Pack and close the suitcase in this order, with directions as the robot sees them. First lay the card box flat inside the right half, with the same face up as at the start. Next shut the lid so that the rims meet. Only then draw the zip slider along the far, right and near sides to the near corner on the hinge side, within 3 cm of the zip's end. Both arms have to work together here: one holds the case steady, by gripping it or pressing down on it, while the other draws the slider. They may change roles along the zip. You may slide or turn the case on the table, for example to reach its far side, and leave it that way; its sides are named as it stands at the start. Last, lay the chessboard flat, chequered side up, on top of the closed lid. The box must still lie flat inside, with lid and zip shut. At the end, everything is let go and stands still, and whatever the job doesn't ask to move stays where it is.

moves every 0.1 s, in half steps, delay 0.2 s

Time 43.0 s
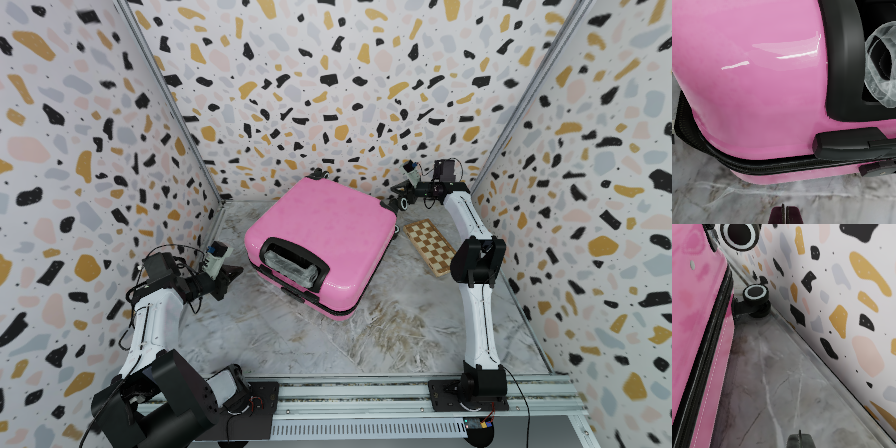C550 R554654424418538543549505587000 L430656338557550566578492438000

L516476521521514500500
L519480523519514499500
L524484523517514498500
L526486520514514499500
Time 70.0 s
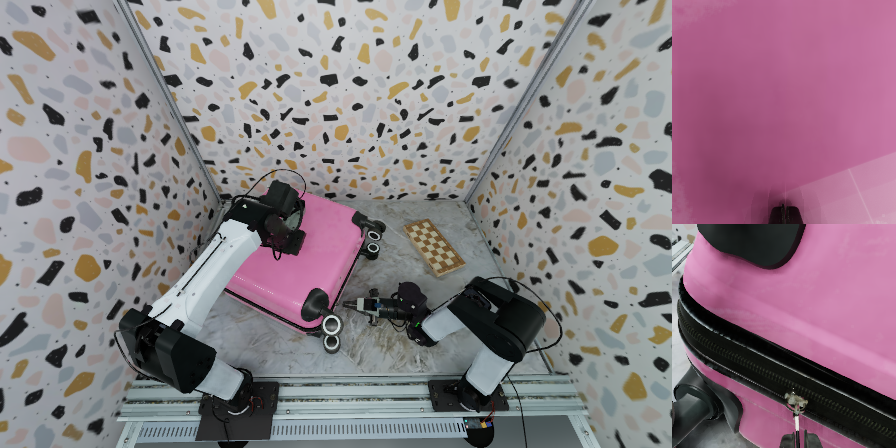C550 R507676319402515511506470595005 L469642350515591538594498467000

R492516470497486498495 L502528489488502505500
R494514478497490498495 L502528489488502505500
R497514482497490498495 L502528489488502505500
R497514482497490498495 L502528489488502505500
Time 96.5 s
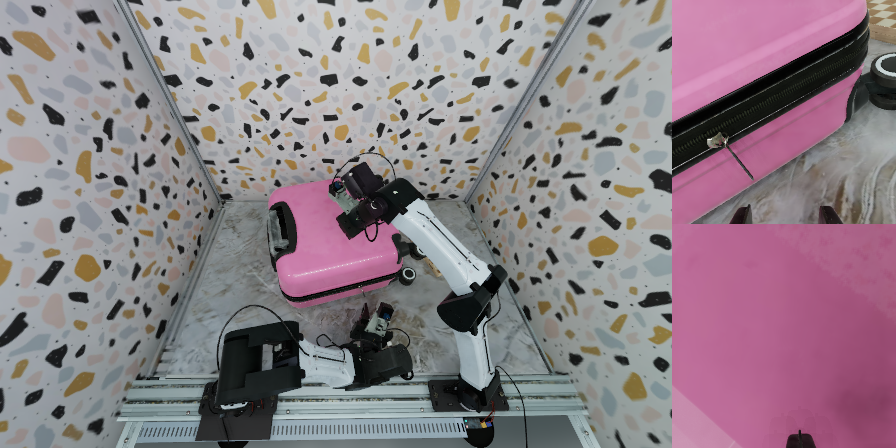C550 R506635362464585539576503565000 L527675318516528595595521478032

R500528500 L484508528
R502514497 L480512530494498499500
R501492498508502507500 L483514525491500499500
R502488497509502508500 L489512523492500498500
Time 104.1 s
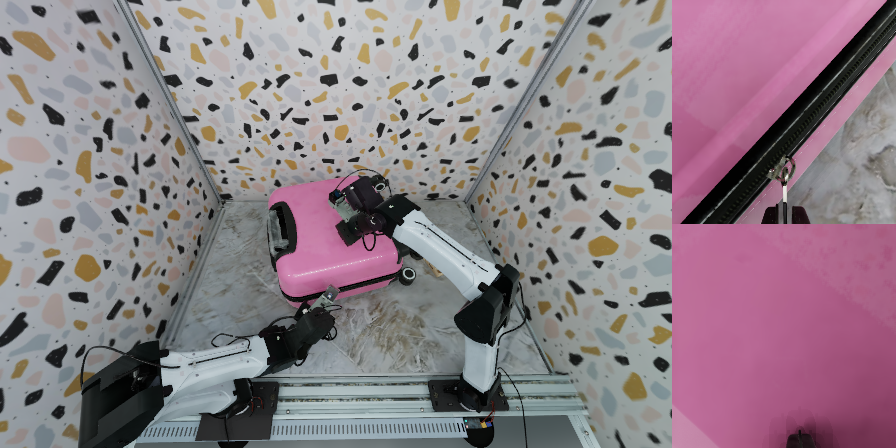C550 R505643364460581543576503565000 L491676321533557575583520448006

R506524490492500493500 L406536475490524522495
R506524490492500493500 L415534476492524521495
R506524490492500493500 L423534478493524519495
R508524491492500493500 L431530483496522519495
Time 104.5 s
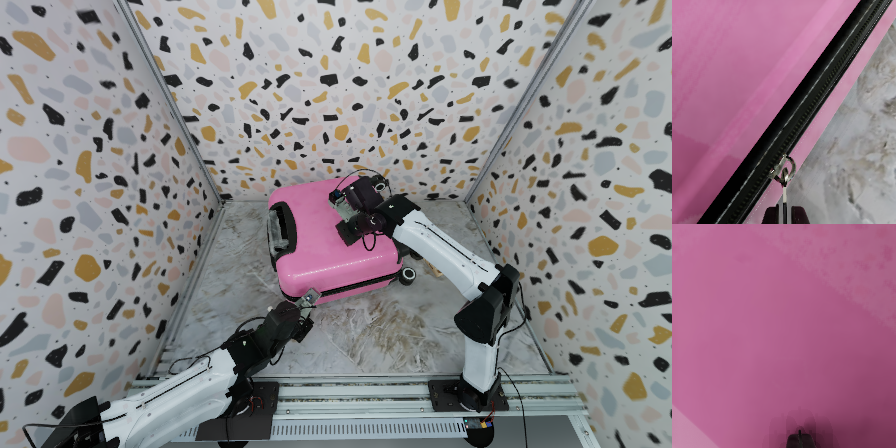C550 R505643364460581543576503565000 L479677318541560568576519438005

R508524491492500493500 L440524488500522516495
R508524491492500493500 L443520495502518513495
R506524490492500493500 L444518500504514509495
R506524490492500493500 L448514506505512507495
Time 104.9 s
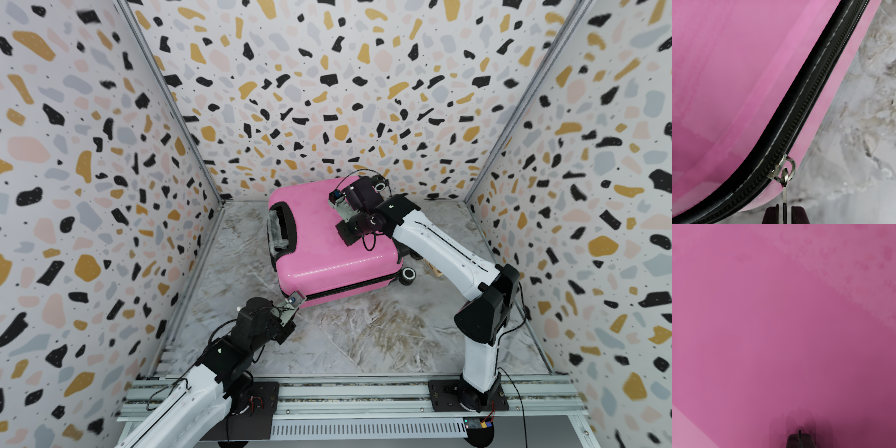C550 R505643364460581543576503565000 L470677316548561563569519430005

R508524491492500493500 L452510511508512507495
R508524491492500493500 L455508518510512503495
R506524490492500493500 L460506521509512501495
R506524490492500493500 L463504524511510497495
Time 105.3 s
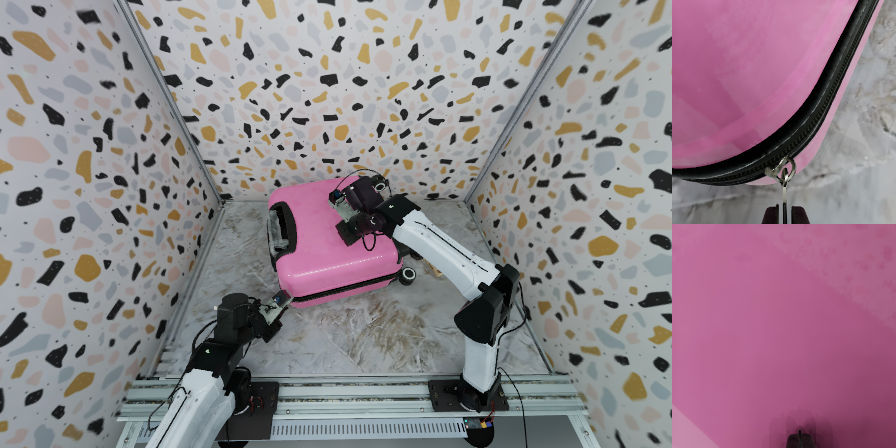C550 R505643364460581543576503565000 L462677317552559562567517428005

R506524490492500493500 L469502526510510494495
R508524491492500493500 L471500530510510492495
R508524491492500493500 L472498532508506491495
R508524491492500493500 L473498538507506488495
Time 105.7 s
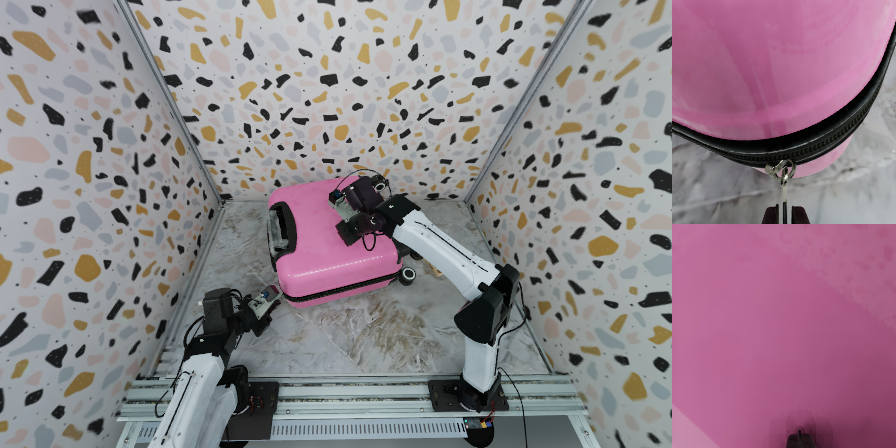C550 R505643364460581543576503565000 L456677321556555561566515426006

R508524491492500493500 L476496541509504489495
R508524491492500493500 L477496547509502489495
R508524491492500493500 L480496546510500492495
R508524491492500493500 L482496538509498496495
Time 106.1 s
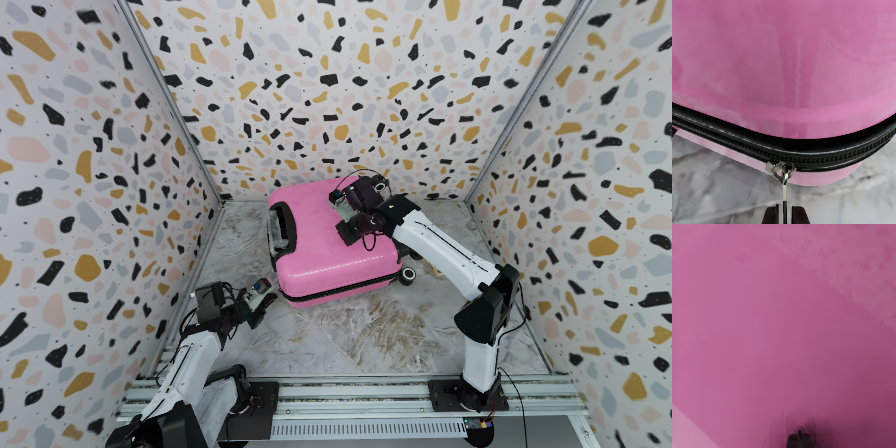C550 R505643364460581543576503565000 L453677326563550559564508424006

R508524491492500493500 L485496533508498498495
R508524491492500493500 L486500529507498500495
R508524491492500493500 L485500530507498500495
R508524491492500493500 L486500529507498500495
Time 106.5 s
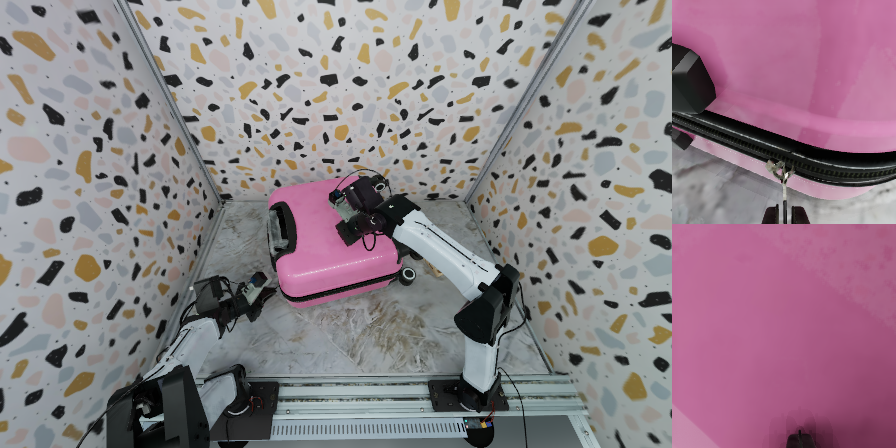C550 R505643364460581543576503565000 L451677331566547558564505423005

R508524491492500493500 L489500523506496501495
R508524491492500493500 L490500517506496501495
R508524491492500493500 L494502510504498500495
R508524491492500493500 L497504505503500499495
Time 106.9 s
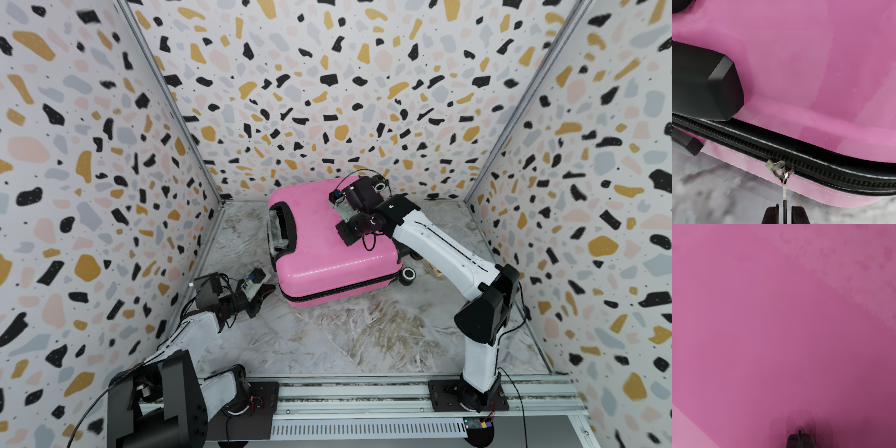C550 R505643364460581543576503565000 L451677333567546558564503423005

R508524491492500493500 L497506505
R508524491492500493500 L497506505
R508524491492500493500 L495506504
R508524491492500493500 L495506504
R508524491492500493500 L495506504
R508524491492500493500 L495506504
R508524491492500493500 L495506504
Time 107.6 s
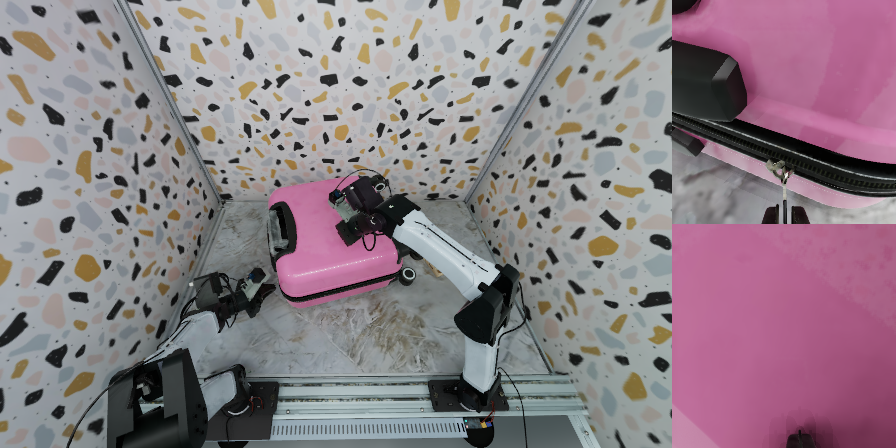C550 R505643364460581543576503565000 L451677333568545558564503423005

R508524491492500493500 L498506503
R508524491492500493500 L499506502
R508524491492500493500 L497506501
R508524491492500493500 L497506501
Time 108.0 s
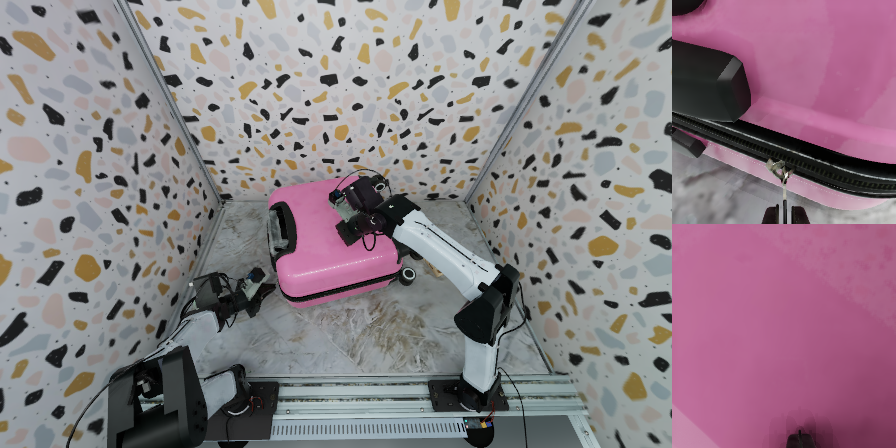C550 R505643364460581543576503565000 L451677333568544558564503423005

R508524491492500493500 L499504502
R508524491492500493500 L500504500
R508524491492500493500 L500504500
R508524491492500493500 L498504499
R508524491492500493500 L500504500
R508524491492500493500 L500504500
R508524491492500493500 L496504507
R508524491492500493500 L492504514
R508524491492500493500 L487504527501500498495
R508524491492500493500 L483502537499502497495
R508524491492500493500 L478502550499502495495
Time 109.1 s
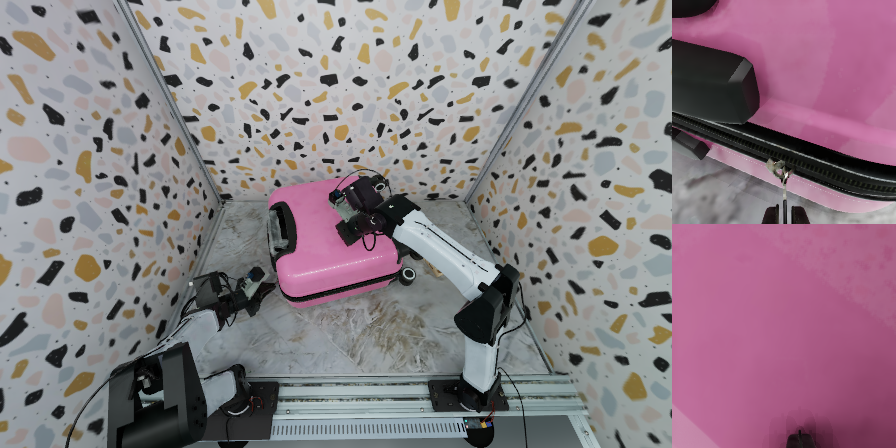C550 R505643364460581543576503565000 L450677335568544558564503423005

R508524491492500493500 L473500558499502495495
R508524491492500493500 L471500566497502489495
R508524491492500493500 L470500571495502485495
R508524491492500493500 L470500575489500482495
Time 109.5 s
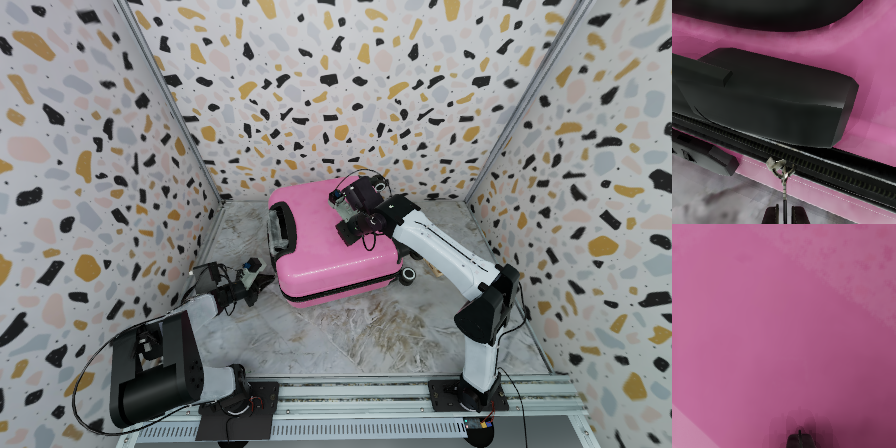C550 R505643364460581543576503565000 L448677342572541556562498422005

R508524491492500493500 L470500575485498482495
R508524491492500493500 L472500576478492482495
R508524491492500493500 L472500576472488484495
R508524491492500493500 L472500576470486485495
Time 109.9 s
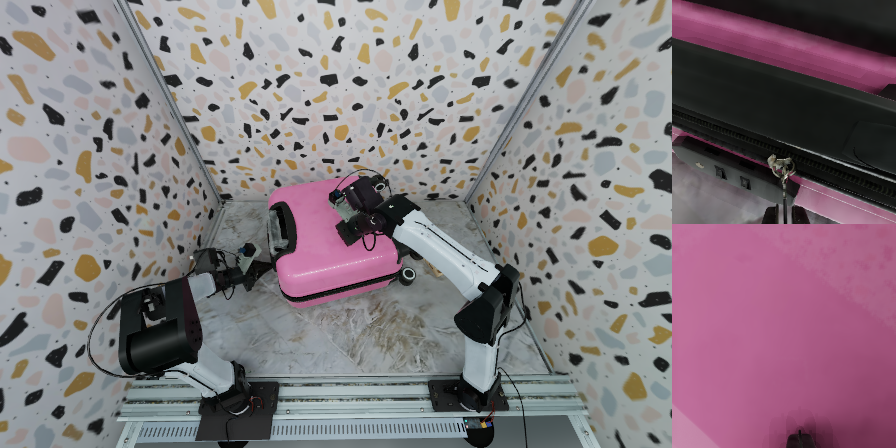C550 R505643364460581543576503565000 L444676354577536553560489421006

R508524491492500493500 L472498579469484486495
R508524491492500493500 L471498581471484490495
R508524491492500493500 L471498581473484491495
R508524491492500493500 L471498581480484491495
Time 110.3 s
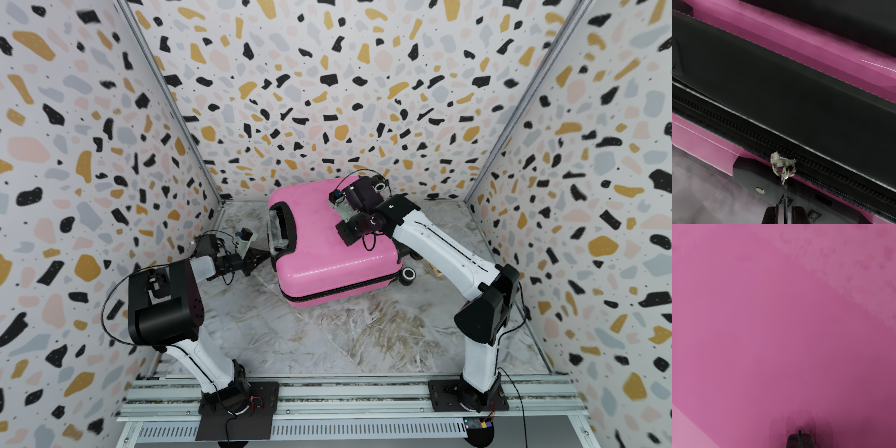C550 R505643364460581543576503565000 L440676366578536552561475425006

R508524491492500493500 L470498582484486491495
R508524491492500493500 L472498583490486494495
R508524491492500493500 L470498587491488495495
R508524491492500493500 L471498585495486497495
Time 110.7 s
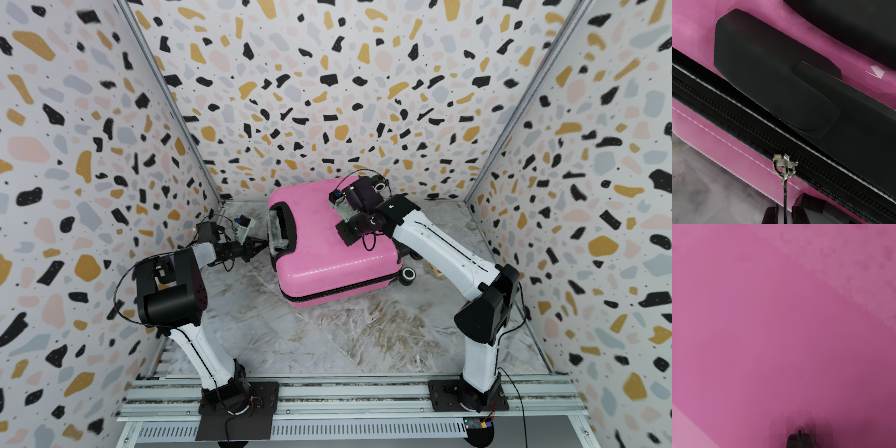C550 R505643364460581543576503565000 L437675377577537552563466430006

R508524491492500493500 L470498587497486498495
R508524491492500493500 L472498579498488499495
R508524491492500493500 L473498574500490500495
R508524491492500493500 L479500569504494500495
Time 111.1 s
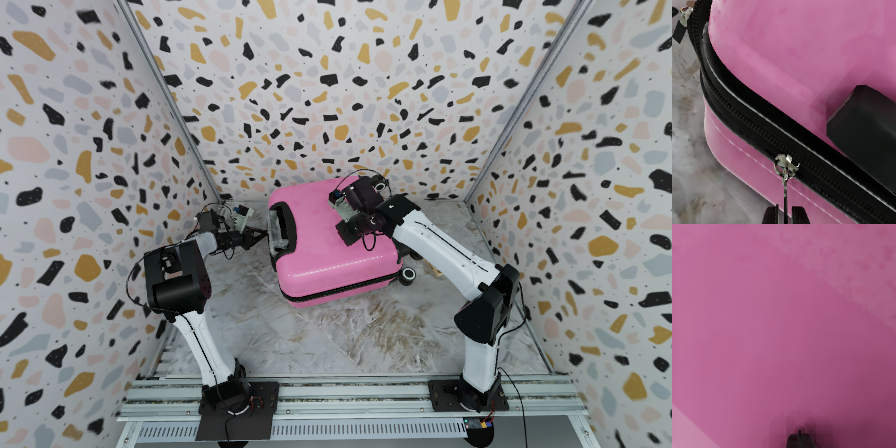C550 R505643364460581543576503565000 L434675389576536554565461434006

R508524491492500493500 L484500563507498500495
R508524491492500493500 L492500558510504499495
R508524491492500493500 L501502554511508497495
R508524491492500493500 L509502552514512496495
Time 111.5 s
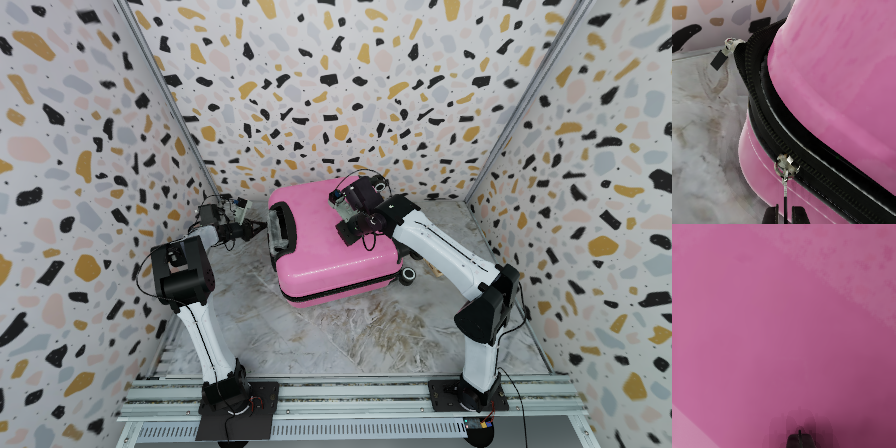C550 R505643364460581543576503565000 L432675398576534555565460435006

R508524491492500493500 L517502547516516496495
R508524491492500493500 L524504546517520494495
R508524491492500493500 L529504542517522494495
R508524491492500493500 L524504530514518496495
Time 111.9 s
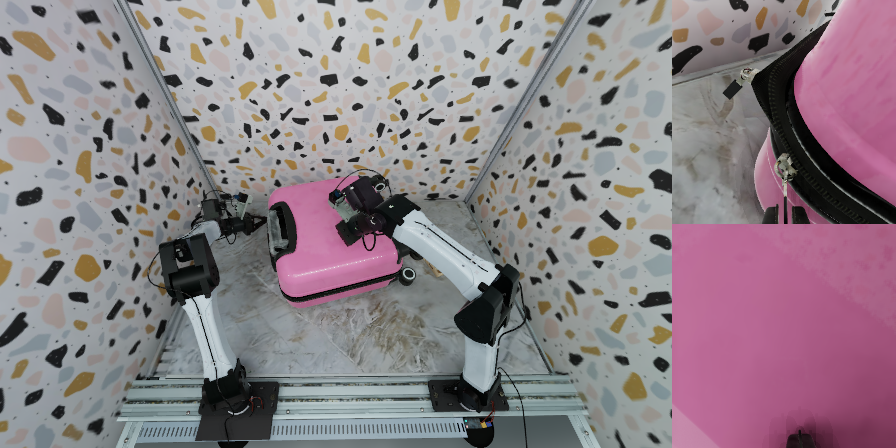C550 R505643364460581543576503565000 L432675405580528552560460430006

R508524491492500493500 L525506524513516498495
R508524491492500493500 L527506521513516498495
R508524491492500493500 L530506520513516498495
R508524491492500493500 L531506518511516497495
